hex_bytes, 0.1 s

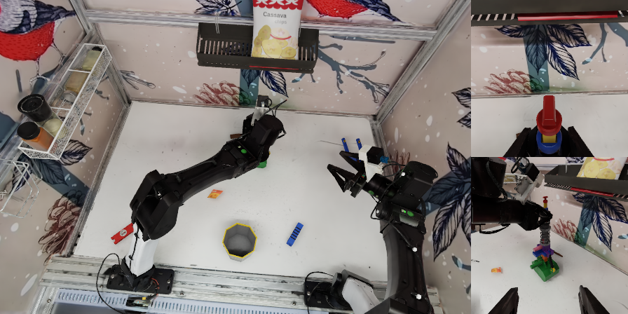R 294 633 378, -71 14 69, 70 -1 71, 54. L 88 662 566, 10 30 95, 99 0 -10, 32. Camera 935, 1 85 53, 100 -1 0

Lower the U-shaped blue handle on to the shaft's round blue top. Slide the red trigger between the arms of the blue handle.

80080080080080080064D7F7807801800800800FFF
